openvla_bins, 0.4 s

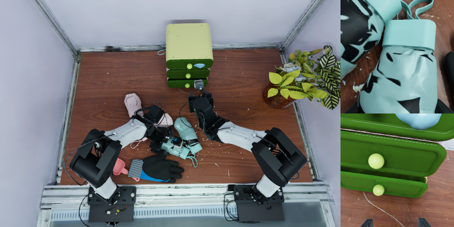R 124 -93 905, -7 -70 71, 99 -15 -5, 46. L -1 148 917, 57 50 65, -36 86 -35, 69. Camera 927, -2 -35 -93

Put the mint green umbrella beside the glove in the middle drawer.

106 118 144 136 129 133 133 128 128 128 128 128 128 51
